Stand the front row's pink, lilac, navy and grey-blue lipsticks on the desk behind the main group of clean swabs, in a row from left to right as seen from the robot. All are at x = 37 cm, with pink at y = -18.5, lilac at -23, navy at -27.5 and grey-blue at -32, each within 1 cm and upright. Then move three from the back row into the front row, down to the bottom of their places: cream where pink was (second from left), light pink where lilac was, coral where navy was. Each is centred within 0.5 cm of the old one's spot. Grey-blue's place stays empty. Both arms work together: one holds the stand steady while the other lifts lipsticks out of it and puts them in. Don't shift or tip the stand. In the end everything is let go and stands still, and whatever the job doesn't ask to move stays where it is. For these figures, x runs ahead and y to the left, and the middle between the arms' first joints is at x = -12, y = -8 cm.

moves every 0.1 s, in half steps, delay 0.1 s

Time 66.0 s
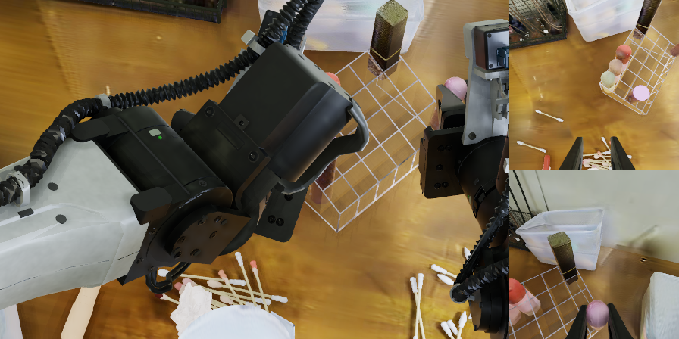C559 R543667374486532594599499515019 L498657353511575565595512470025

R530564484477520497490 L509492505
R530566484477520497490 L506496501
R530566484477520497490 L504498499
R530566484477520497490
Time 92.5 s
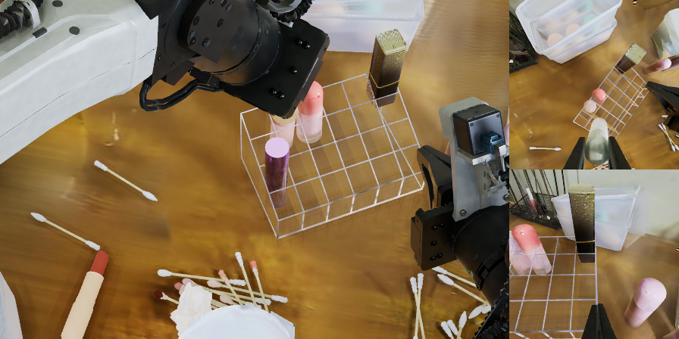C559 R538680366466526590593499536001 L505650367530585543585496448021

R500508498 L503460492499436482490
R500508498 L503460492499436482490
R499508496 L501470490496438484490
R500508498 L496484488492438487490
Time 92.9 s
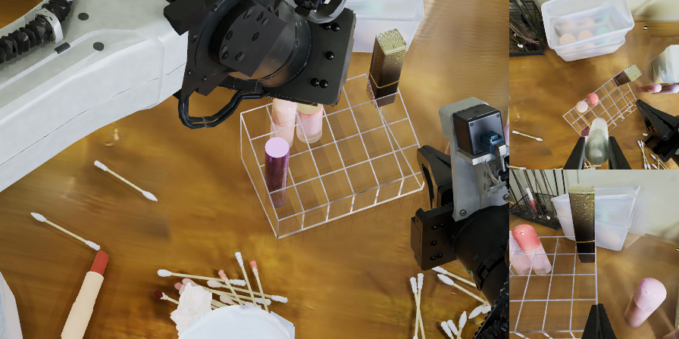C559 R538680366466526590593499536001 L508645366525583550595488473021

R498508498 L494494487490438489490
R497508496 L491500483488436490490
R499508496 L489500479489436492490
R500508498 L487498480489438492490
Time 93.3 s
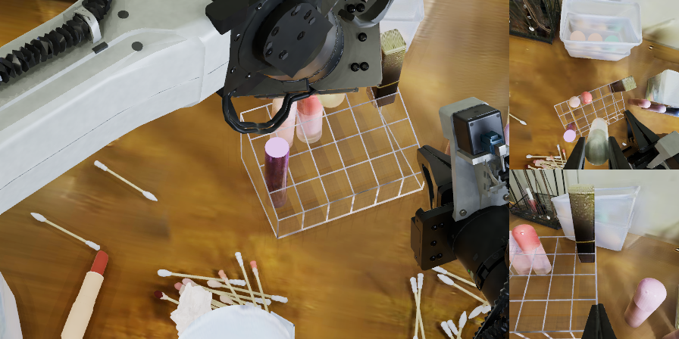C559 R538680366466526590593499536001 L511643365517583553598480499021

R500508498 L483498480489438492490
R500508498 L481498479489438492490
R500506498 L474504473487438494490
R500506498 L471510468485438496490
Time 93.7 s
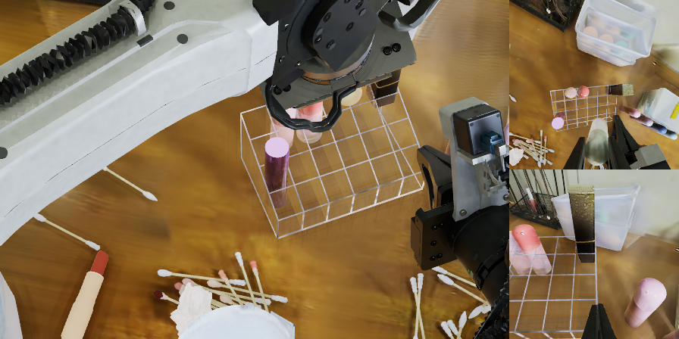C559 R538680366466526590593499536001 L513642364510584553592472526021

R500506498 L463522465484442500490
R500506498 L458530464482446505490
R500506498 L458546464484456512490
R500506498 L461552469484466516490
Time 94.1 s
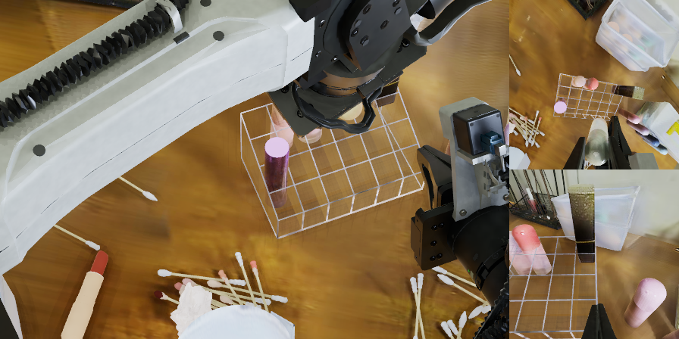C559 R538680366466526590593499536001 L512644360501587548581471550021

R500506498 L466544473488476518490
R500506498 L471538478490484518490
R500506498 L473534482492490517490
R500506498 L475534483493492519490
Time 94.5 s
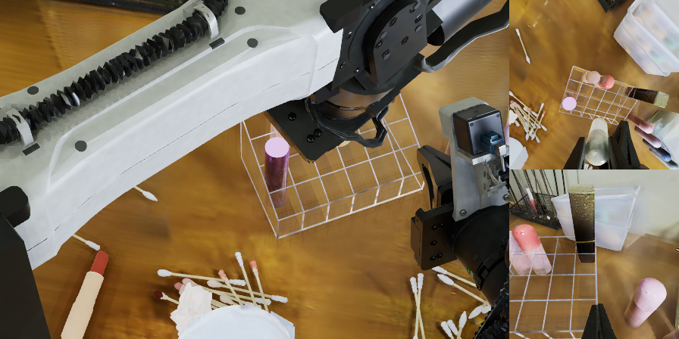C559 R538680366466526590593499536001 L511650359495590544576475560021

R500506498 L476534485493494519490
R500506498 L475530483493496519490
R500506498 L475524483493496519490
R500506498 L475522483494498517490
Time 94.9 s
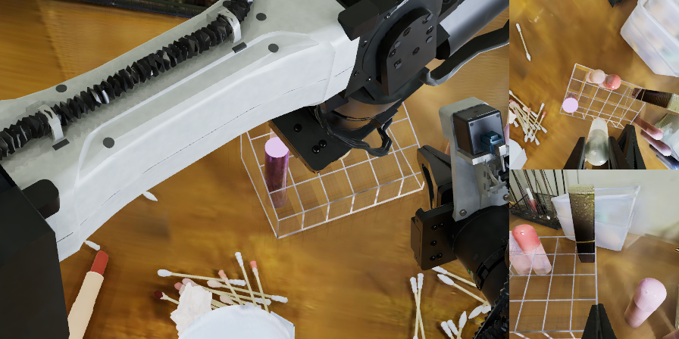C559 R538680366466526590593499536001 L511654358492591541576479561021

R500506498 L475522483494498517490
R498506498 L476520485494498517490
R498506498 L476518485494498517490
R500506498 L476516485494498517490
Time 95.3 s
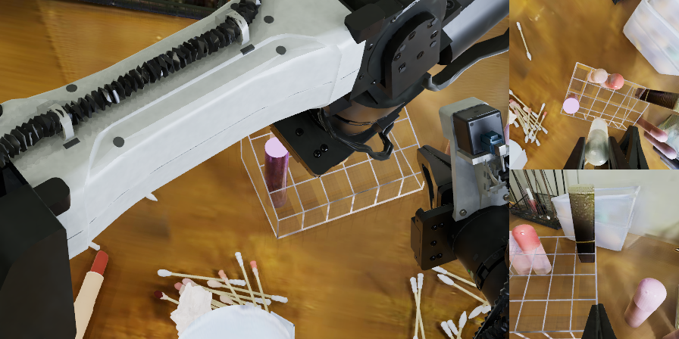C559 R538680366466526590593499536001 L511656358491591540576481562021

R500506498 L476510485496498515490
R500506498 L476504485498498514490
R500506498 L476502485498498514490
R500506498 L478504485498498512490
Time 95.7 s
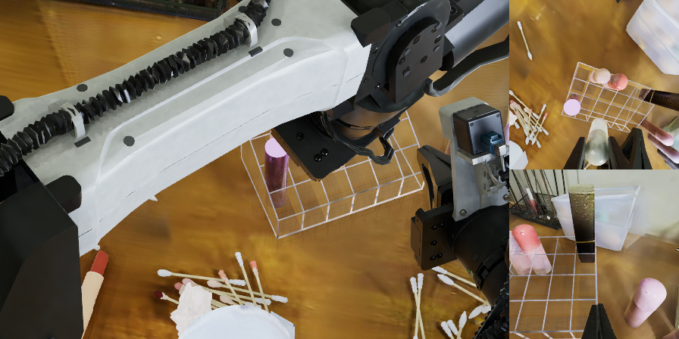C559 R538680366466526590593499536001 L511657358489591540577483562021

R500506498 L480504489497498510490
R500506498 L485502494499498506490
R498506498 L489502495
R500506498 L493502497
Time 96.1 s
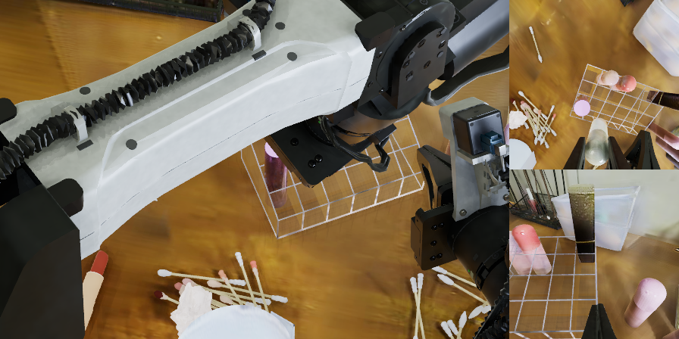C559 R538680366466526590593499536001 L509657357485591539577486562021

R500506498 L496504499
R500506498
R500506498
R500506498 L502496500
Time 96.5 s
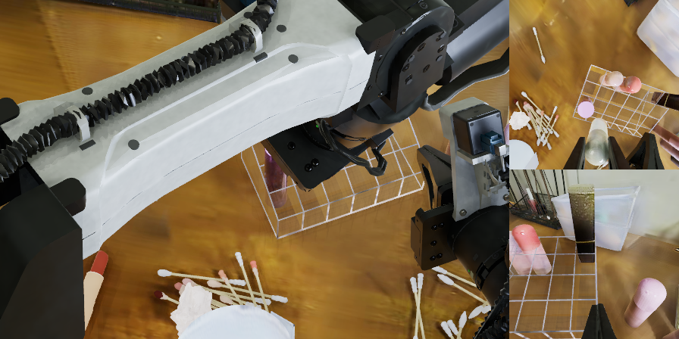C559 R538680366466526590593499536001 L508658356483591539577488563021

R500506498 L502496502
R500506498 L502496502
R500506498 L502496502
R500506498 L502496502
R500506498 L502496502
R500506498 L502504500498500500490
R498506498 L504512497
R500506498 L505522495497502505490
R500506498 L505532493495502507490
R500506498 L507532493495502507490
R500506498 L505538495493502507490
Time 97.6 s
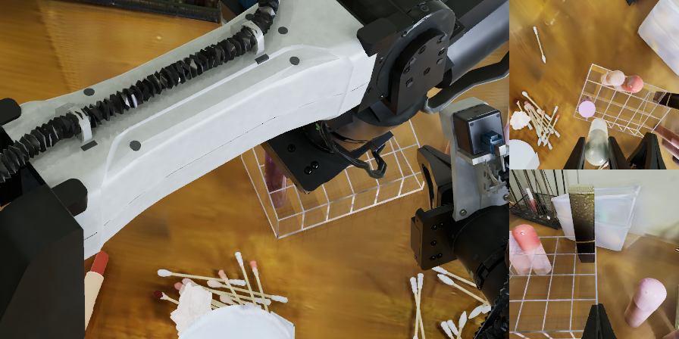C559 R538680366466526590593499536001 L508659356483591538577488562021

R500506498 L506542497493500509490
R498506498 L504546499493500509490
R498506498 L506544499493500509490
R500506498 L506538499493500507490
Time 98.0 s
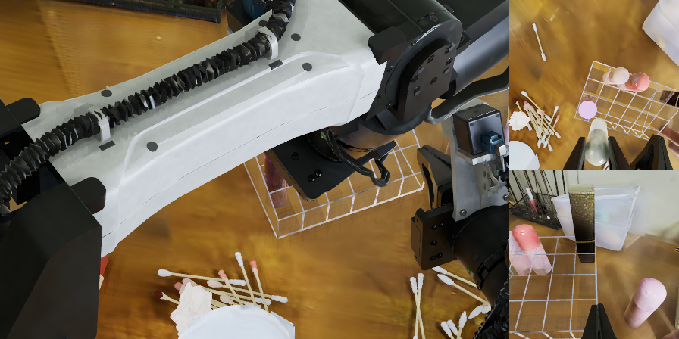C559 R538680366466526590593499536001 L509662355481591537578491562021

R500506498 L506538499495500507490
R500506498 L506530499495500505490
R500506498 L506524499
R500506498 L506522499
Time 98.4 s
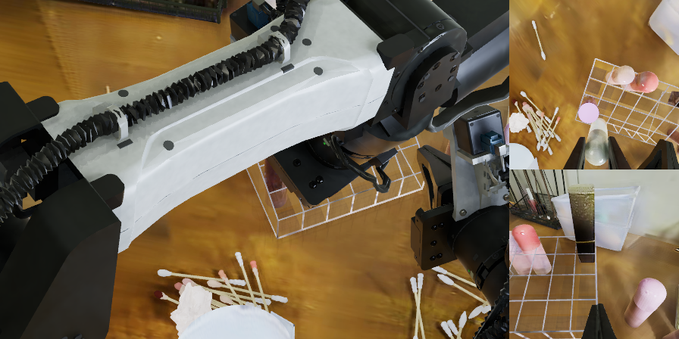C559 R538680366466526590593499536001 L509664355479591535578494563021

R500506498 L506520499
R500506498 L506520499
R500506498 L506516499
R500506498 L506508501
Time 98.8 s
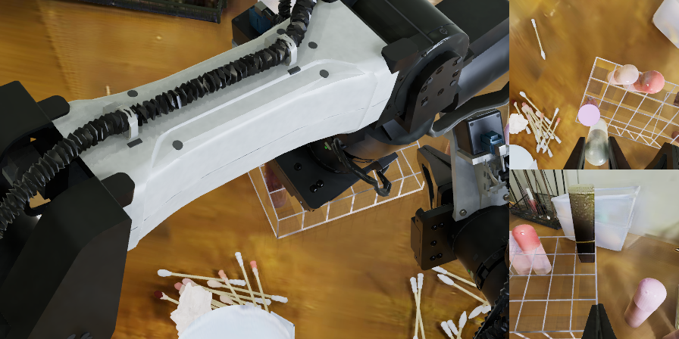C559 R538680366466526590593499536001 L509666355478591534578496563021

R500506498 L504498501
R500506498 L504494501
R500506498 L502496502
R500506498
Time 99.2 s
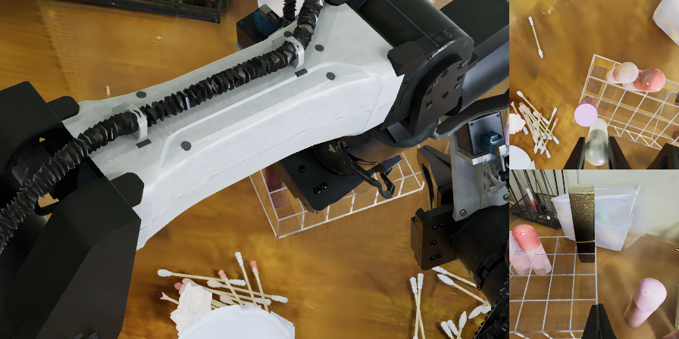C559 R538680366466526590593499536001 L509667356478591534578496563021

R500506498
R500506498
R500506498
R498506498 L495498505500498500490
R498506498 L492498511502496498490
R500506498 L492500511
R500506498 L497502507
R500506498 L497506507500498500490
R500506498 L497510507
R500506498 L499518508
R500506498 L499526508498498502490
R500506498 L503532508
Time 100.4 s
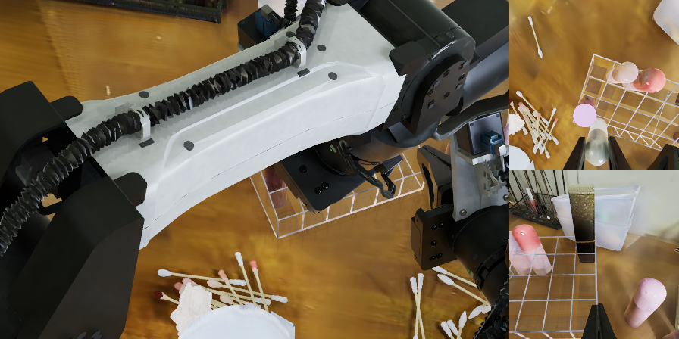C559 R538680366466526590593499536001 L509667356477591534578496563021

R500506498 L505538507496500503490
R498506498 L507542505
R500506498 L507548505
R500506498 L508554503497500505490
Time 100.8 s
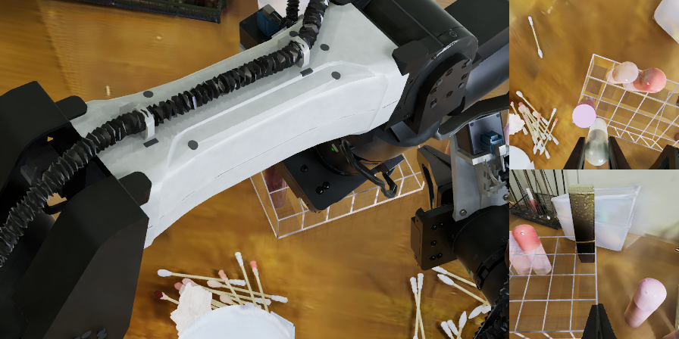C559 R538680366466526590593499536001 L509668356477591534578497563021

R500506498 L508558503495500505490
R500506498 L508564501495500507490
R500506498 L507568503495500507490
R500506498 L505568503495500505490
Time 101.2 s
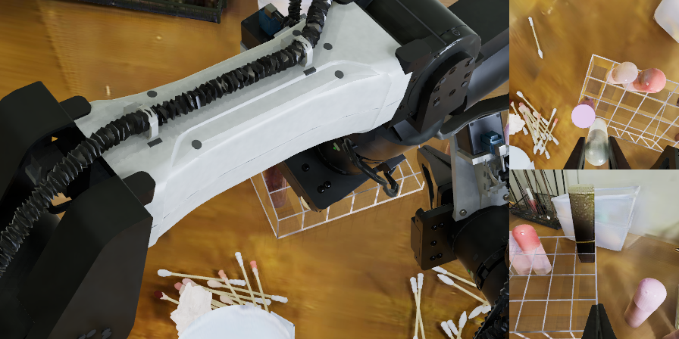C559 R538680366466526590593499536001 L510668356476591534578498562021

R500506498 L505568503495500505490
R500506498 L504568501492498503490
R500506498 L506568501492500503490
R500506498 L506568501492500503490
R500506498 L506568501492500503490
R500506498 L506568501492500503490
R500506498 L506566501492500503490
R500506498 L506568501492500503490
R500506498 L506568501492500503490
R500506498 L506568501492500503490
R500506498 L508568501492500503490
R500506498 L508566499492500503490
R498506498 L500500500500500500490
R500506498
R500506498
R500506498 L500504502
R500506498 L500494502
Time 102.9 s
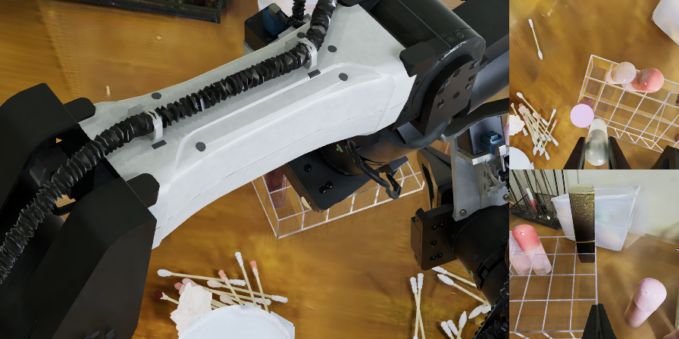C559 R538680366466526590593499536001 L510668356475591534578498562021

R500506498 L500484500501500496490
R500506498 L498486502
R500506498 L495488505501498496490
R500506498 L495490507
R500506498 L493492507
R500506498 L493492507502498498490
R500506498 L495494507
R500506498 L495496507
R500506498 L495500507
R500506498 L495500507
R500506498 L495500507
R500506498 L495500507
R500506498 L495500507
R500506498 L495500507
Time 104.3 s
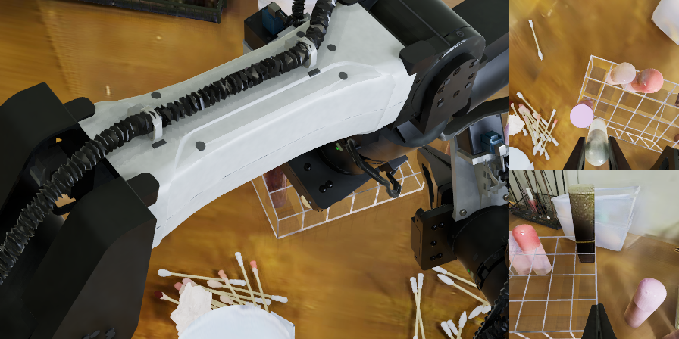C559 R538680366466526590593499536001 L510668356475591534578498562021

R500506498 L497498505
R500506498 L498496502
R500506498 L498494500
R500506498 L498492500
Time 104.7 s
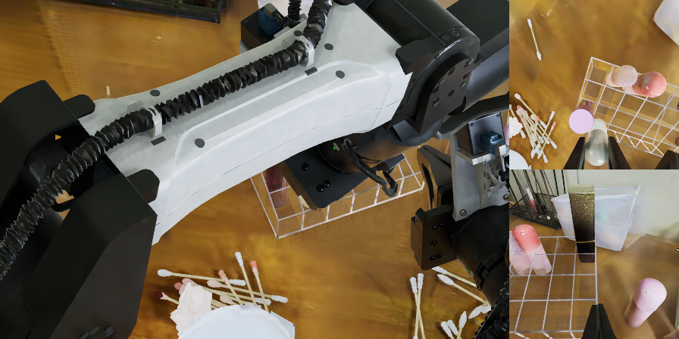C559 R538680366466526590593499536001 L509669357475591534578497563021

R500506498 L498492500
R498506498 L498490502
R500506498 L500490502
R500506498 L500490500
R500506498 L500496500500500500490
R500506498 L502502500498500502490
R500506498 L504512497
R500506498 L506518497497502505490
R500506498 L506520497
R500506498 L508526497497502505490
R500506498 L510532497495502507490
R500506498 L510536497495502507490
R500506498 L510542497495502507490
R500506498 L510546497495502507490
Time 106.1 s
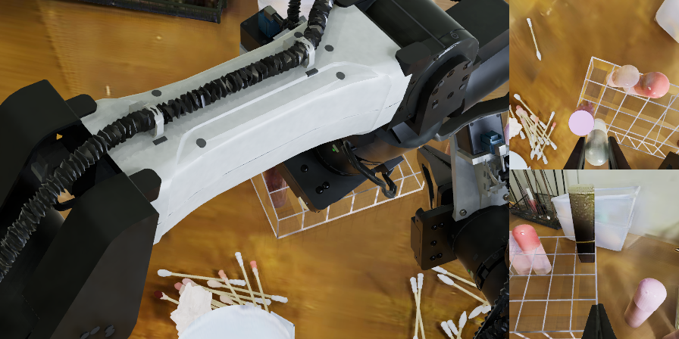C559 R538680366466526590593499536001 L509669357475591534578498563021

R498506498 L510544497495502507490
R500506498 L510544497495502507490
R500506498 L510542497495502507490
R500506498 L509540495495502507490
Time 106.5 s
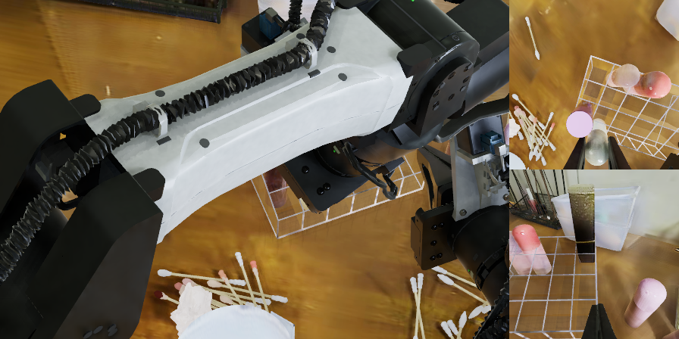C559 R538680366466526590593499536001 L509670357475591534578498563021

R500506498 L507538495495502507490
R500506498 L507538495495502507490
R500506498 L506532497495502507490
R500506498 L506518497
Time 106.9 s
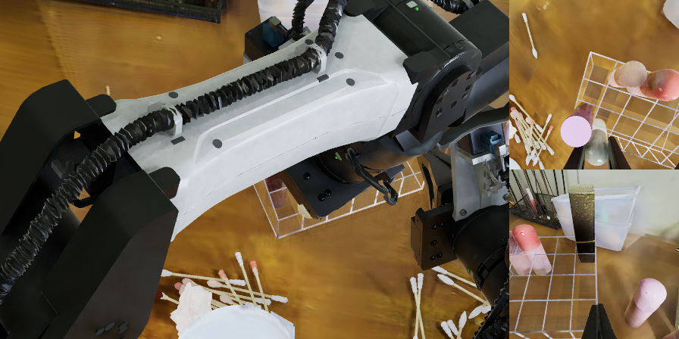C559 R538680366466526590593499536001 L509674357473591532578501563021

R500506498 L504504499
R498506498 L502504500
R500506498 L502504498
R500506498 L500504498
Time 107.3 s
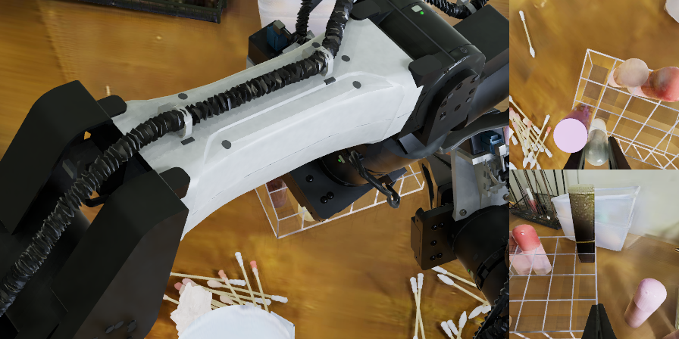C559 R538680366466526590593499536001 L510674357473591532578501563021

R500506498 L500504498
R500506498 L500504498
R500506498 L500504498
R500506498
R499506496
R500506498 L500504498
R498506498 L501496496
R499506496 L501490494
R500506498 L503492493
R500506498 L503494492498502502490
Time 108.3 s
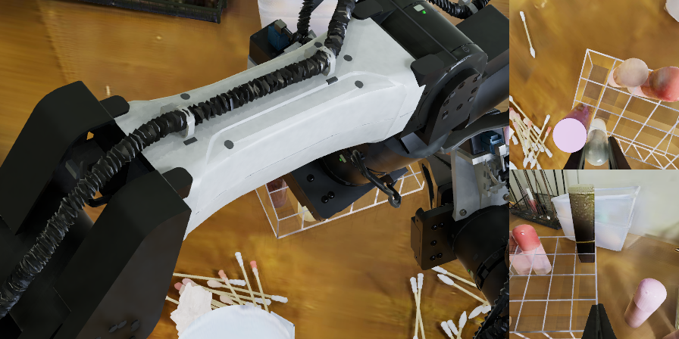C559 R538680366466526590593499536001 L510674357472591532578502563021

R500506498 L503498492
R500506498 L503504493
R500506498 L503504493
R497506496 L501502494
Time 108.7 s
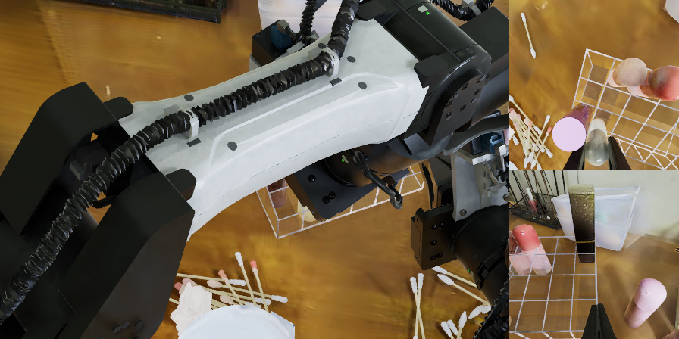C559 R538680366466526590593499536001 L510674357471590532578503562021

R500506498 L501502492
R500506498 L503504492
R500506498 L501502494
R500506498 L501504494
R499506496 L501502494
R500506498 L501502494
R500506498 L501504494
R499506496 L501504494
R497506496 L501502494
R500506498 L501502494
R500506498 L501504494
R500506498 L502496498500500500514
R500506498 L500490502500500500510
R500506498 L498490502500500500506
R500506498 L495484507
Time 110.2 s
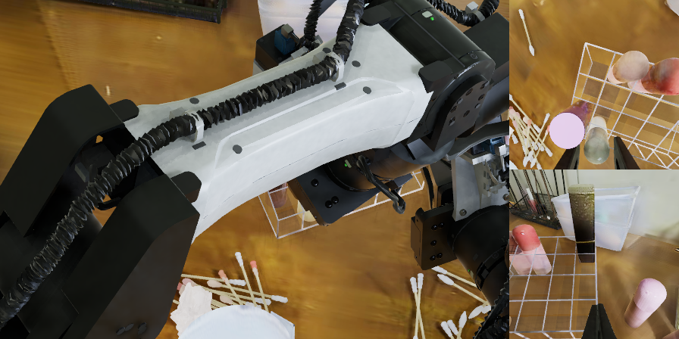C559 R538680366466526590593499536001 L511675356471590531578504562031

R500506498 L495480509
R500506498 L495480509
R500506498 L493478509
R500506498 L493478509
R500506498 L495480509
R500506498 L495480507
R500506498 L497482505
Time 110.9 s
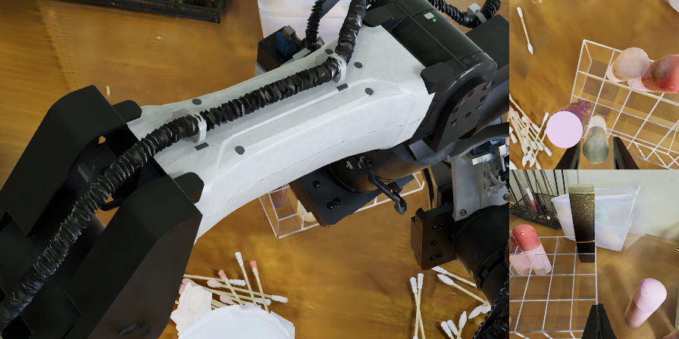C559 R538680366466526590593499536001 L511675356472591531579503562030

R499506496 L494486501
R500506498 L496488503
R500506498 L496490503
R499506496 L496492503
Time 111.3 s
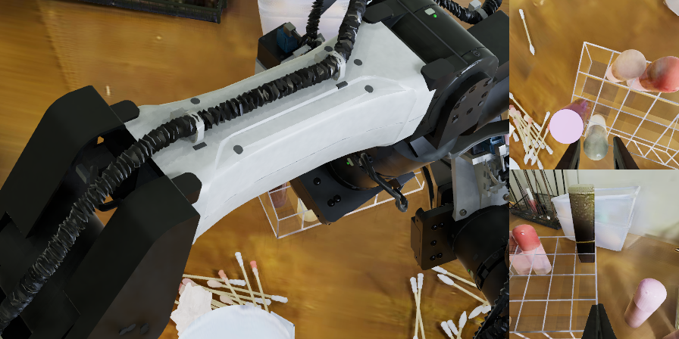C559 R538680366466526590593499536001 L511674356471591531579504562030

R500506498 L498492502
R497506496 L498492502
R500506498 L498492502
R500506498 L498492502
R500506498 L498494502
R500506498 L498494502
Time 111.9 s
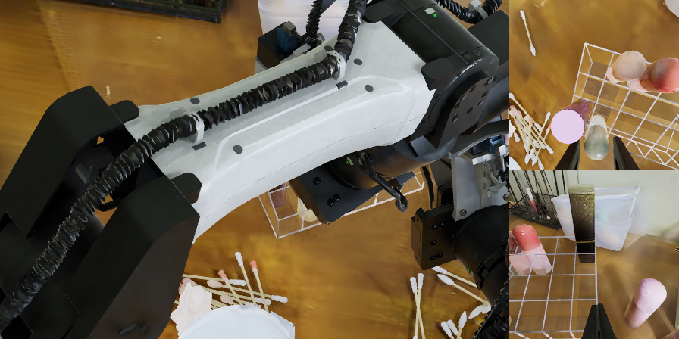C559 R538680366466526590593499536001 L511674356471590531579504562030

R500506498 L498494502
R500506498 L500494502
R500506498 L500494502
R500506498 L500496500
R500506498 L500496500
R500506498
R500506498
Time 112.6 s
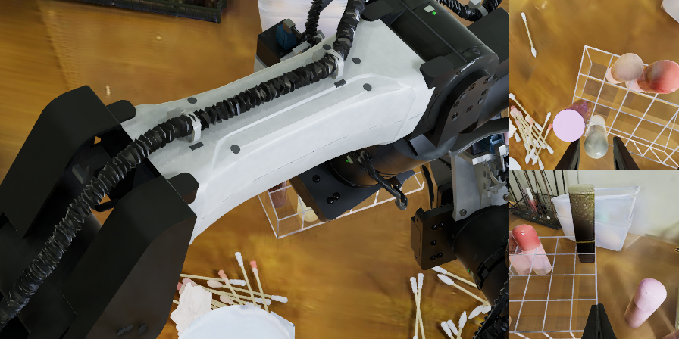C559 R538680366466526590593499536001 L511673356471590532579503562030

R499506496
R499506496 L500504500
R500506498 L498504500
R500506498 L498504500
R500506498 L500506500
R500506498 L498506500
R500506498 L498506500
R500506498 L498506500
R499506496 L500506500
R499506496 L500504502
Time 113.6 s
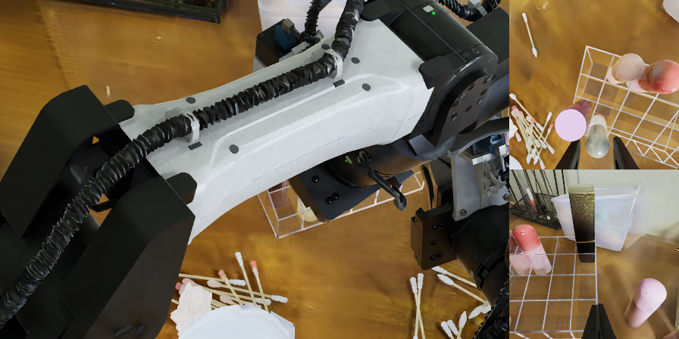C559 R538680366466526590593499536001 L510673356471590532579503562030

R500506498
R500506498 L502502502500500500491
R500506498 L502502502500500500491
R500506498 L502502502500500500483
R500506498 L502502502500500500485
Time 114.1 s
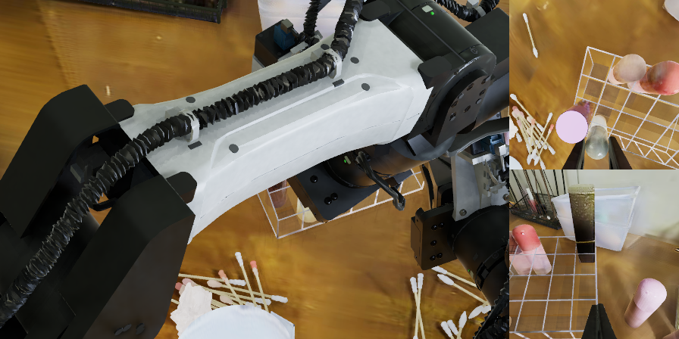C559 R538680366466526590593499536001 L510674356471590532579504562021

R500506498 L502502502500500500486
R500506498 L502502502500500500491
R500506498 L502502502500500500491
R499506496 L504494499500500500491
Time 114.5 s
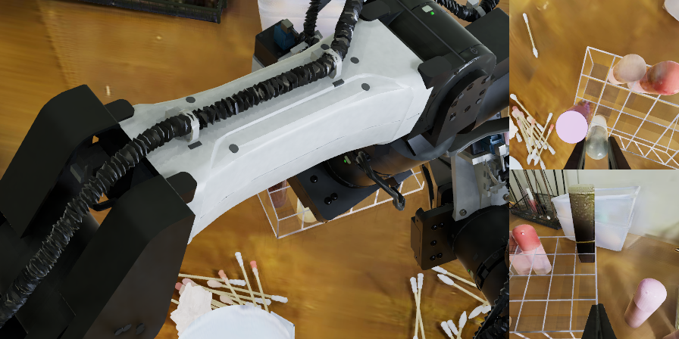C559 R538680366466526590593499536001 L510674356471590532579504562021

R500506498 L504488497
R500506498 L505488495
R500506498 L507490491500502500490
R500506498 L507496491
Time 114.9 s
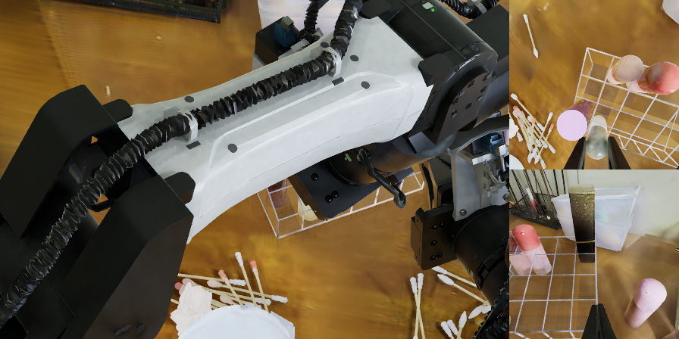C559 R538680366466526590593499536001 L510673356471590532579503562021

R500506498 L505500491
R500506498 L505506491498502502490
R500506498 L505512491
R500506498 L505516491497502505490
R500506498 L503522493497502505490
R499506496 L503522493497502505490
R500506498 L503522493497502505490
R500506498 L503522492497502505490
R500506498 L503522492497502505490
R500506498 L503522493497502505490
R500506498 L501520494497500505490
R500506498 L501514494
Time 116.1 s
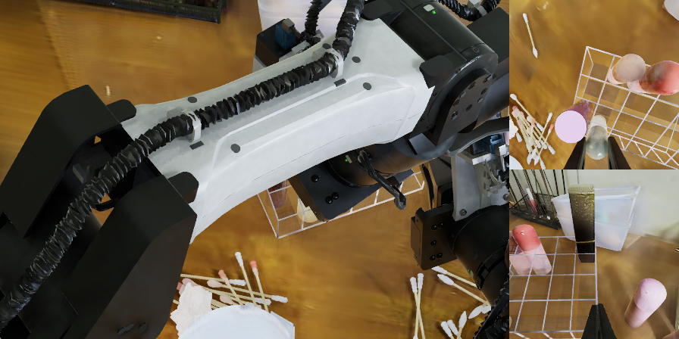C559 R538680366466526590593499536001 L510674356470590532579504562021

R500506498 L501510496
R500506498 L501510496
R500506498 L501508496
R499506496 L499508496
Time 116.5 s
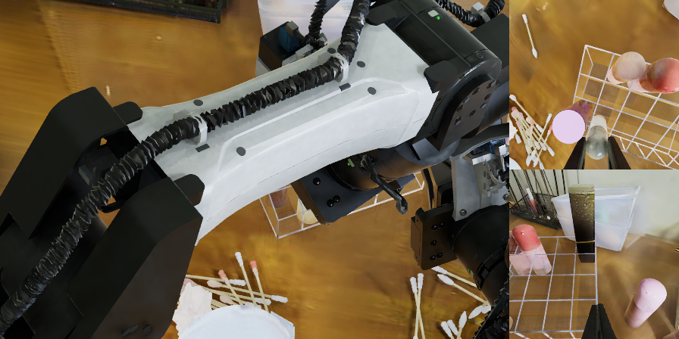C559 R538680366466526590593499536001 L510674356470590532579505561021

R500506498 L499508496
R500506498 L499508496
R499506496 L499508496
R500506498 L499508496
R500506498 L499508496
R500506498 L499506496
R499506496 L499506496
R500506498 L499506496
R500506498 L500506498498500500514
R499506496 L500504500500500500510
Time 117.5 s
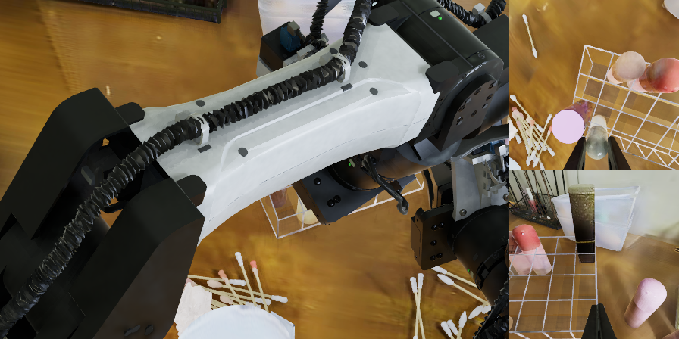C559 R538680366466526590593499536001 L510674356469590532579505561022

R500506498 L500476502505500495506
R500506498 L501428506514500486500
R500506498 L497390505519500481500
R500506498 L495356505523500475500
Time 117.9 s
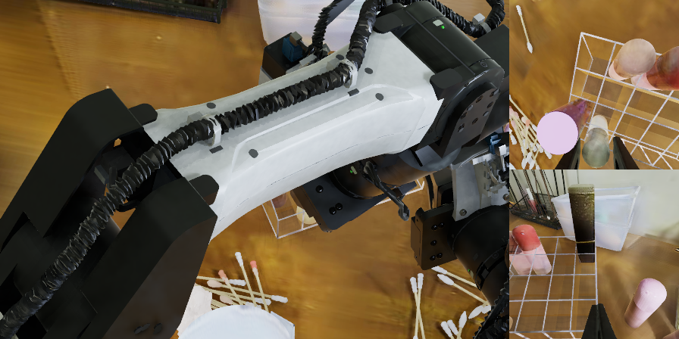C559 R538680366466526590593499536001 L511677356469590530579507561030

R500506498 L497360507525500476500
R500506498 L499360510525504474500
R500506498 L500372512525508476500
R499506496 L499392518523520480500
